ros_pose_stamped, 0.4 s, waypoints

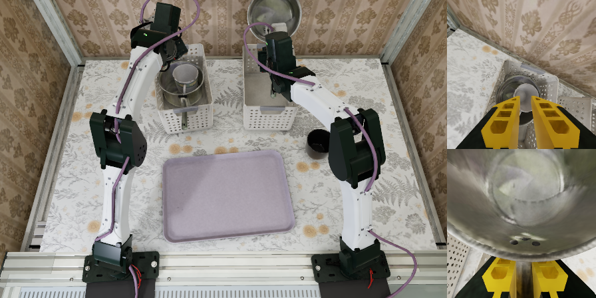R 594 -116 200, 90 1 -43, 4 -100 6, 11. L 583 194 210, 66 8 -75, 41 -87 27, 16. Camera -161 28 956, 48 0 -88, 0 -100 0
right_pose: {position: {x: 0.5937, y: -0.1164, z: 0.2005}, orientation: {x: 0.846, y: 0.035, z: 0.532, w: 0.016}}
right_gripper: {position: 0.0109}
left_pose: {position: {x: 0.5827, y: 0.1943, z: 0.2100}, orientation: {x: 0.901, y: 0.247, z: 0.352, w: 0.053}}
left_gripper: {position: 0.0164}

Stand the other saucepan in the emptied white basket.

right_pose: {position: {x: 0.5854, y: -0.1158, z: 0.1634}, orientation: {x: 0.868, y: 0.036, z: 0.496, w: 0.008}}
right_gripper: {position: 0.0000}
left_pose: {position: {x: 0.5827, y: 0.1943, z: 0.2100}, orientation: {x: 0.902, y: 0.247, z: 0.351, w: 0.054}}
left_gripper: {position: 0.0157}
